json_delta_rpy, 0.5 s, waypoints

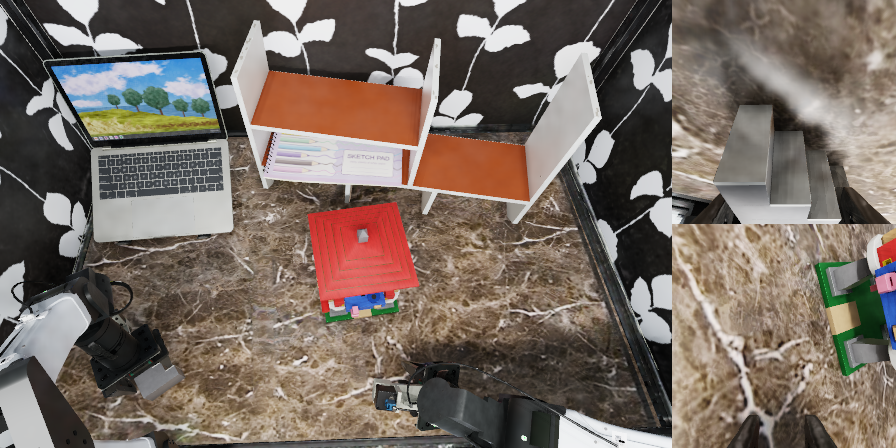R 139 -92 64, 52 43 -74, 85 -18 50, 31. L 158 368 35, -22 -16 -96, 58 -81 0, 68. Camera 22 40 818, 49 -2 -87, -3 -100 1

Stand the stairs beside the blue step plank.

{"right": {"position": {"x": -0.4, "y": 0.0, "z": -0.7}, "rotation": {"roll": 0.3, "pitch": 0.3, "yaw": 0.7}, "grip": 0.33}, "left": {"position": {"x": 1.8, "y": -0.2, "z": -4.3}, "rotation": {"roll": 0.5, "pitch": -0.6, "yaw": 0.2}, "grip": 0.70}}
